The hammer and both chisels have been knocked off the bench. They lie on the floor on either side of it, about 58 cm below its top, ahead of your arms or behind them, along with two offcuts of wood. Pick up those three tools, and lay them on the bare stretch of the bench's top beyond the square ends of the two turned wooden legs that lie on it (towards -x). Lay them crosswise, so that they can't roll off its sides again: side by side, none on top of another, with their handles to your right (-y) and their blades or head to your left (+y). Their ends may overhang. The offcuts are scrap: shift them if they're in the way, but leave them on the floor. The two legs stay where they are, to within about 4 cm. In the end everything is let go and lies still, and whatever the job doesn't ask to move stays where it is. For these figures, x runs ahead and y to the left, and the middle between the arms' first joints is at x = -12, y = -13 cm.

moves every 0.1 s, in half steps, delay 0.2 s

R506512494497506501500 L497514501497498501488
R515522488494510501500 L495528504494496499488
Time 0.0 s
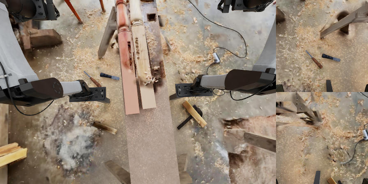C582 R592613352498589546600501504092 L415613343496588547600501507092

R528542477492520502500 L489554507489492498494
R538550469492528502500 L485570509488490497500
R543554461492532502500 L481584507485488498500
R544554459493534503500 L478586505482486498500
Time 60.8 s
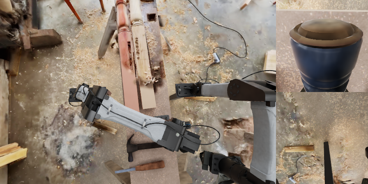C582 R581647204500600498402500517091 L528660233501600501512500401033

R499496497 L507540497
R499496497 L508540498
R499496497 L507536497
R498496496 L506534499
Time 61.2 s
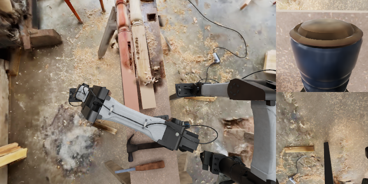C582 R581647204500600498401500517091 L529663233501600501512500401033

R498496496 L507534497
R498496496 L508530498
R498496496 L507524497
R498496496 L507522497
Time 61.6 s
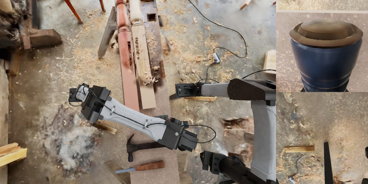C582 R581647204500600498401500517091 L528665233501600501512501401033

R499496497 L508522498
R499496497 L508522498
R498496496 L507522497
R498496496 L507522497
R499496497 L507522497
R499496497 L508522498
R498496496 L508522498
R499496497 L506520499
R498496496 L506518499
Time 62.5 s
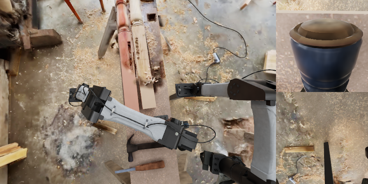C582 R581647204500600498401500517091 L528665233501600501512501401033

R498496496 L506518499
R498496496 L506518499
R499496497 L506518499
R499496497 L506518499
R499496497 L506518499
R499496497 L506518499
R499496497 L506514499
R499496497 L503506499
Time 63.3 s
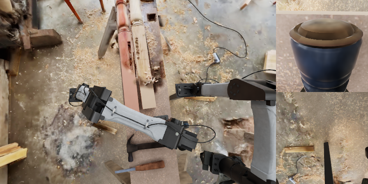C582 R581647203500600498401500517091 L529666233500600501512501401033

R499496497 L506498499
R499496497 L506494499
L504494498
L504496498
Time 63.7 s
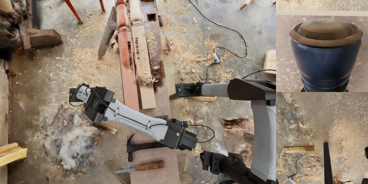C582 R581647203499600498401500517091 L529668233499600502512502401033

L504496500
L503494499
L503496499
L503496499499500497524
L503496499499500497524
L502496501499500497520
L500496500
